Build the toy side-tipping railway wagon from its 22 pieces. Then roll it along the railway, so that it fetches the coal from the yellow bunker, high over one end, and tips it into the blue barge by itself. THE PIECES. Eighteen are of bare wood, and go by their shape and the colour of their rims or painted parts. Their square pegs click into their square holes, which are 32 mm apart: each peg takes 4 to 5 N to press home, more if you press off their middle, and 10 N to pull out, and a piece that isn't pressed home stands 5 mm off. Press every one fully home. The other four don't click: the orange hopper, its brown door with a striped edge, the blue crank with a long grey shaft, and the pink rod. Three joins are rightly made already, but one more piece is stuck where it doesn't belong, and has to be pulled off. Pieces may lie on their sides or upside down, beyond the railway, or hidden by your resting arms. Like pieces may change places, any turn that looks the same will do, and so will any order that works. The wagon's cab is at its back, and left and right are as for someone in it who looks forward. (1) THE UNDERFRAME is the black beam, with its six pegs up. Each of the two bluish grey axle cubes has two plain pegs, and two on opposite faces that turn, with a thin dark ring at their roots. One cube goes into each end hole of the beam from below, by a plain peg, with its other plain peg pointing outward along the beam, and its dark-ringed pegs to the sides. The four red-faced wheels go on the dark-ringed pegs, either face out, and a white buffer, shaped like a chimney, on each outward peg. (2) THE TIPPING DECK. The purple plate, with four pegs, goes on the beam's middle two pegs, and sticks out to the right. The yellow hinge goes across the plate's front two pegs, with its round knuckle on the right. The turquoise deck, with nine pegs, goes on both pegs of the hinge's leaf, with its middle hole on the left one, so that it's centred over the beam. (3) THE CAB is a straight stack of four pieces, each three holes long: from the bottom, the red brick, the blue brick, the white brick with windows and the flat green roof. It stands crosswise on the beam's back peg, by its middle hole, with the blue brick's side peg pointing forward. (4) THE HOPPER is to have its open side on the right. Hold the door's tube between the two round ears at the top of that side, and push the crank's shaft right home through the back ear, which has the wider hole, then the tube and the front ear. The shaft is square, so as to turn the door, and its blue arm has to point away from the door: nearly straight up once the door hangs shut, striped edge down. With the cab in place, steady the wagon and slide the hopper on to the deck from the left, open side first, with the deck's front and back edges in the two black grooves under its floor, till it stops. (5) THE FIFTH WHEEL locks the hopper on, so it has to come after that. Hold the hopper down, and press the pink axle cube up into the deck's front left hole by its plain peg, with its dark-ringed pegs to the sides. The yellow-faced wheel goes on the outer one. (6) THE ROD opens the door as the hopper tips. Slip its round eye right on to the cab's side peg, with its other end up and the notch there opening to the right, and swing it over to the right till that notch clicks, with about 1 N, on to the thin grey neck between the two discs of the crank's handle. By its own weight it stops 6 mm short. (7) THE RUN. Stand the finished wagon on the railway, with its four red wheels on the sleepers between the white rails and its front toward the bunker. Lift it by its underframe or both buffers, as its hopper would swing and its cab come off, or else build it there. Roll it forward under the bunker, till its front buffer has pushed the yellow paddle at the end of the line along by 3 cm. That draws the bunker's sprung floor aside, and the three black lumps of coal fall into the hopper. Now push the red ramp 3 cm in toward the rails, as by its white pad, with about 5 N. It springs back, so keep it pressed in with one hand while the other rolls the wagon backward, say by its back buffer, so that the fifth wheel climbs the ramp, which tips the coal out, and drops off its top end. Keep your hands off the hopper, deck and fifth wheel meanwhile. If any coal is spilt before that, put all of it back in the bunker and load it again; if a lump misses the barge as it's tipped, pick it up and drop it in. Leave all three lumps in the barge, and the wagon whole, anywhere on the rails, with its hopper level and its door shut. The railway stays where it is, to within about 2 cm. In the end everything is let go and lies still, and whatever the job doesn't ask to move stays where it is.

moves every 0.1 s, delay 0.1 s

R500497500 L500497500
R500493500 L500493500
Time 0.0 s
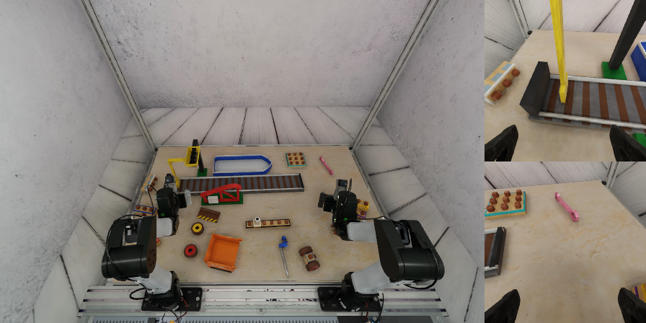C548 R600702377518547586598497482093 L424700383484546587599504517093

R503489501497501500500 L497490501497499499500
R506482502495501501500 L494485502494499499500
R513479502490502501500 L487485501488497498500
R518481498484503502500 L481490496482495496500
R520488486476504504500 L479499484474494494500
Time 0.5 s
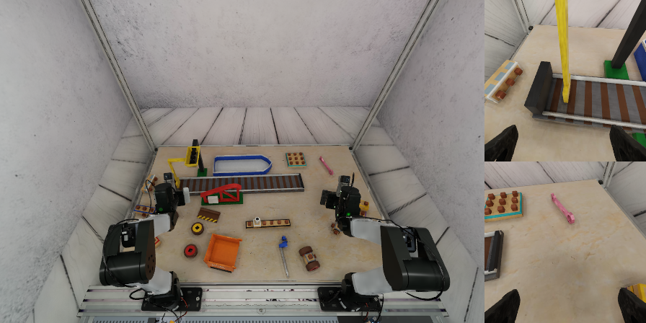C548 R603697378520552583598496479093 L421697383483553583598504518093

R519495475471504506500 L480507473468494492500
R517499462466504508500 L484505461464494491500
R515500453464504509500 L488501452463494489500
R511500444461504512500 L493495441463494488500
R507498437460504514500 L497491432463494487500
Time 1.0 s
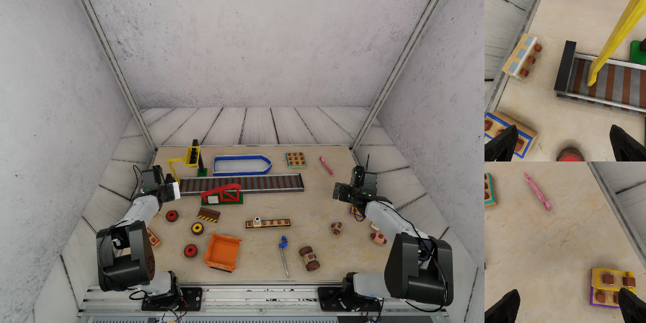C548 R612691372521575562596496472093 L413694377482579559597503526093

R502495433461504515500 L502486427464494486500
R497496431461503517500 L506480426466494486500
R492499439467502515500 L509480436473495488500
R490499448473501513500 L510484446478497490500
R488501463481500509500 L510490461485498493500
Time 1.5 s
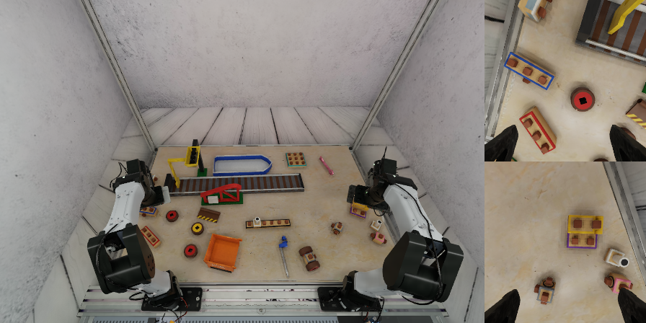C548 R616685354512595529594499465093 L411687357490596526594501533093

R490500476488499506500 L507493475491499496500
R494500486492499504500 L505494485495500498500
R496499491495499503500 L502493491
R497498494497499502500 L501492494
R498498495498499502500 L501492496
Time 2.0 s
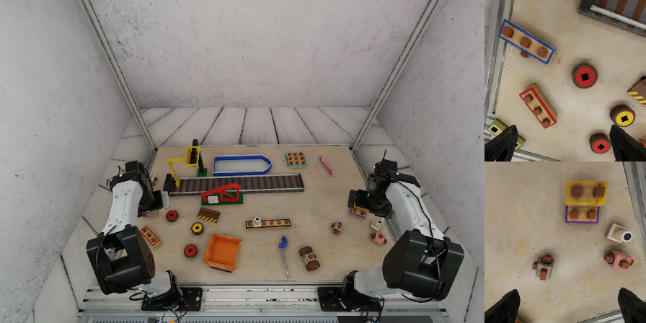C548 R614685348507598518594500465093 L413687350494599516594501534093

R498498496 L500492496
R498498496 L500492497
R498498496 L500491497
R498498496 L500492497
R498498496 L500491497
R498498497 L500492497
R499498498 L500492497
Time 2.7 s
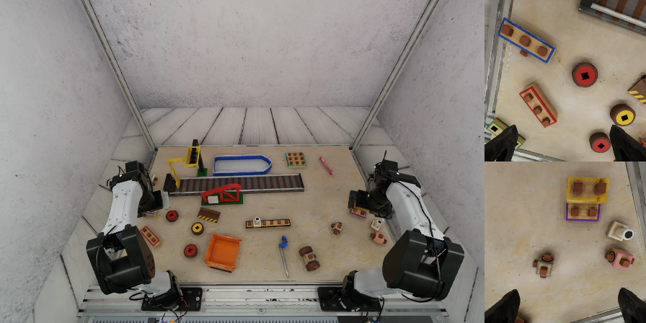C548 R614685347506598517594501465093 L413687350494599515594501534093

L500491497
L500491497
L500492497
L500492497
L500491497
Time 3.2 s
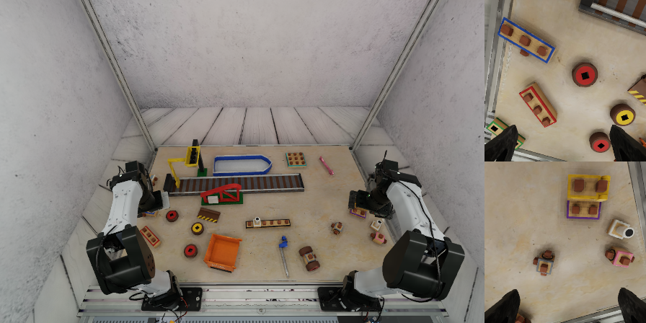C548 R613685347505599516594501466093 L413687350494599515594501534093

L500492497
L500492497
L500491497
L500491497
L500491497
L500492497
L500492498
L500492498
L500493498
L500494498
L500494498
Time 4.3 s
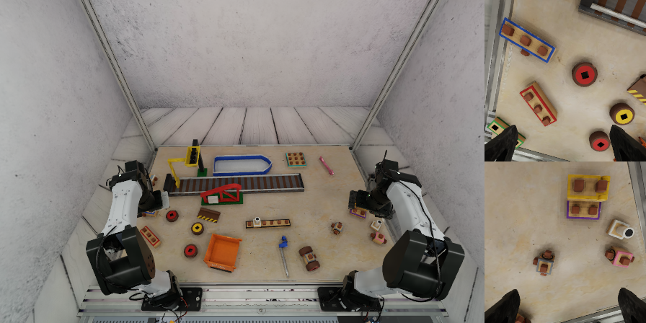C548 R613685347505599516594501466093 L413687350494599515594501534093

L500494498
R494499504499496500465 L500494498
R489498508499491499465 L500494498
R474496517498481499480 L500494498
R461495523498472498500 L499495499
R448495526497464498500 L499497499
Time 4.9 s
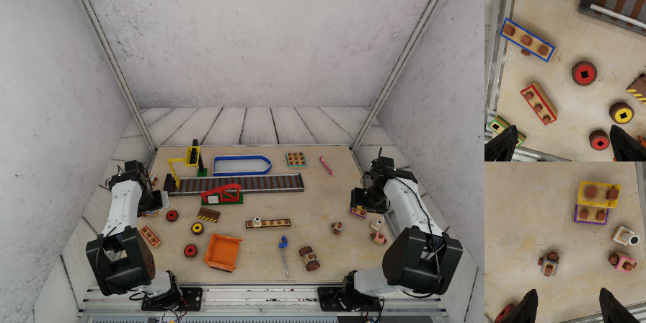C548 R609684351504599516597500476059 L413686349494599515594501534093

R441495525496460497500
R435496521496457497500
R432497517496456497500
R430499509495456497500
R428499504495456496500
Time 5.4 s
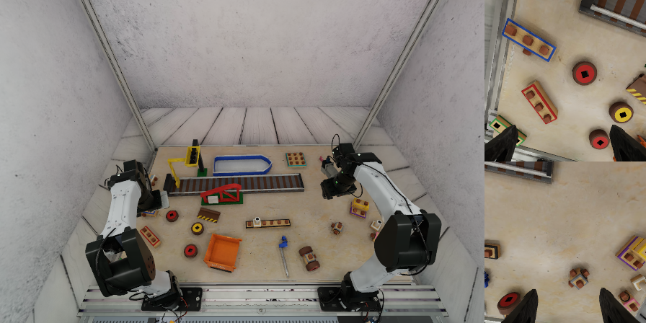C548 R584681363498599515595497530059 L413685349494599516594500534093

R426501497495456496500
R425501492496456496500
R426502485496456496500
R426503481496456496500
R428506475496457495500
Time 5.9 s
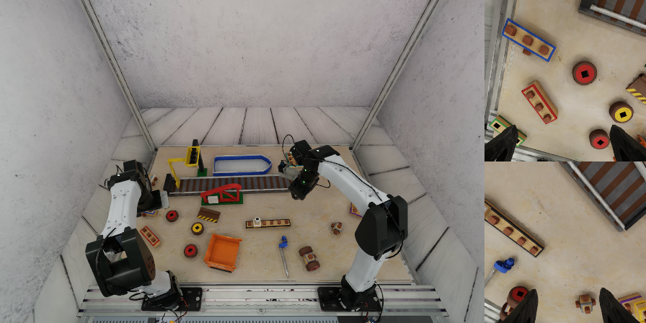C548 R552681365495599510562495578059 L413685349494599516594500534093

R429508470496457495500
R434516467495460494500
R439523467495463494500
R452534472494470494500
R464541477495476494500
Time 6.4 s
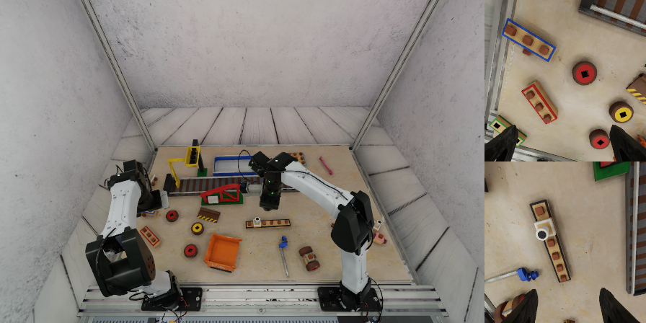C548 R522685355496600504513497599059 L413685349494599516594500534093

R479540486496485496500
R487537492498491498500
R496531495499495499500
R498526496499497499500
R500518497
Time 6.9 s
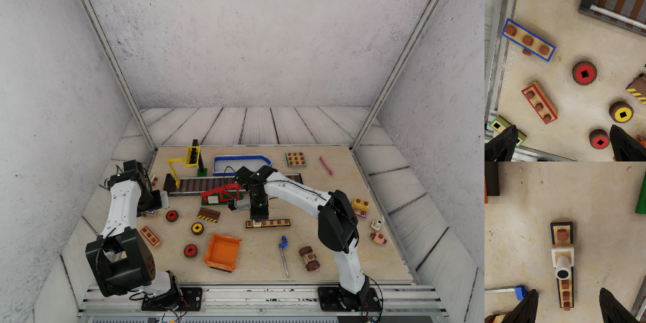C548 R514697351499600500496500600059 L413685349494599516594500534093

R500513497
R501511496
R502510495498499498500
R503510494497499497500
R504510494497499497500
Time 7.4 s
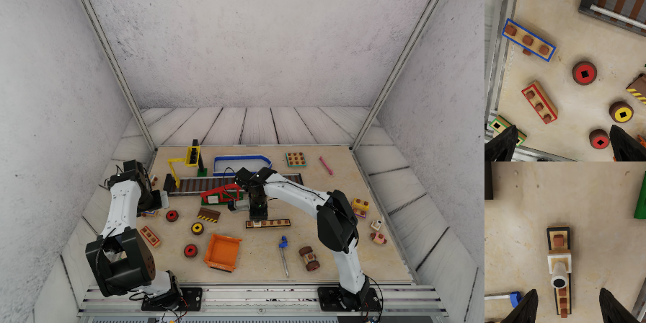C548 R513699352497600502496498600059 L413685349494599516594500534093

R504510494497500497500
R503508494497500497500
R503508493497500498500
R503508493498500498500
R503507494498500498500
R503507493498500498500
R504507493497500498500
R504507494497500497500
R504507493498500498500
R504507493497499498500
R504507493498500498500
R504507493498500498500
R503507493497500498500
R504506494498500498500
R504506494498500498500
